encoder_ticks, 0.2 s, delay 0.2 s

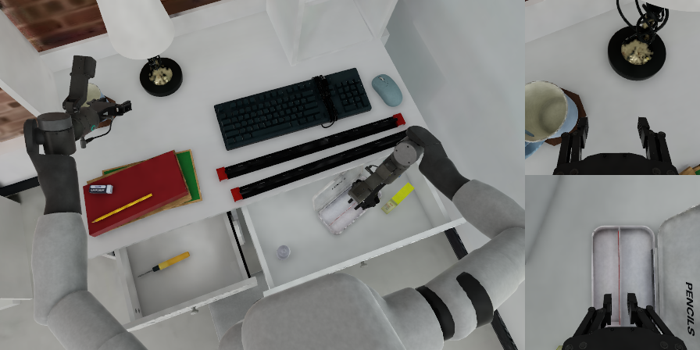R joints 17 63 -42 -83 -1 -19 72, 276 -312 -98, -17 47 -87, 93 36 1, 19. L joints -69 32 55 -50 -45 49 -26, 704 237 128, 60 -33 -73, -47 -88 2, 59. Camera 105 44 1028, 30 -11 -95, -34 -94 0
2245,2763,1569,1101,2039,1828,2865,19,1267,2415,2678,1480,1539,2600,1757,59

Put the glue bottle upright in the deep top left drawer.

2245,2763,1569,1101,2039,1828,2865,18,1294,2472,2699,1366,1534,2626,1704,60
